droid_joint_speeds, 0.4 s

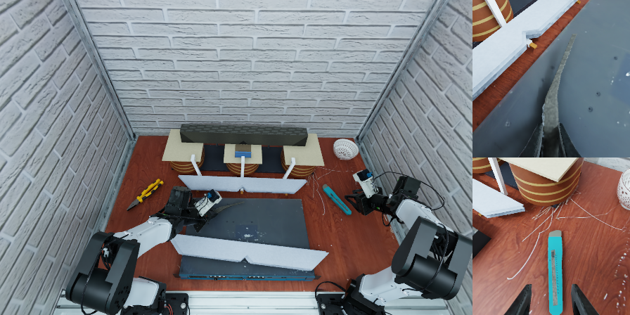R joints -31 88 49 -24 -42 -50, 343 -378 105, 65 39 -66, 50 -86 -2, 41. L joints -15 80 29 2 29 31, 287 140 67, 43 -63 -65, -84 -55 -2, 16. Camera -118 64 890, 63 -1 -78, 0 -100 1

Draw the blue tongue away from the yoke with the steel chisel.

[0.00, 0.00, 0.00, 0.00, 0.00, 0.00, 0.55, 0.01, 0.03, -0.02, 0.05, 0.02, -0.01, 1.00]
